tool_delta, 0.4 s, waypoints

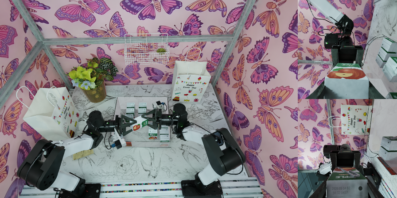R -29 688 417, -100 2 4, 2 100 -2, 51. L -76 684 381, 100 1 6, -1 100 -3, 50. Camera 919, -1 78 62, 100 1 0

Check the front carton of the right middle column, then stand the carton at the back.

R499500500500499500489 L500497498500500501539
